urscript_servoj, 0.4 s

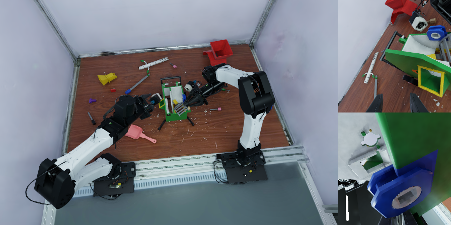R joints 17 111 74 -69 -69 5, 251 -63 136, -37 87 -34, -21 -43 -88, 10. L joints -38 54 31 0 0 39, 263 101 193, 73 -56 -39, -67 -46 -58, 30. Camera -199 45 936, 46 -2 -89, -9 -100 -2
servoj([0.2937, 1.9347, 1.2992, -1.2028, -1.2105, 0.0857]) # right
rq_move(225) # right
servoj([-0.6599, 0.9466, 0.5378, 0.0018, -0.0037, 0.6862]) # left
rq_move(168) # left

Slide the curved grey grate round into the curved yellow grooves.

servoj([0.3076, 1.9198, 1.2846, -1.1559, -1.2155, 0.1261]) # right
rq_move(228) # right
rq_move(167) # left
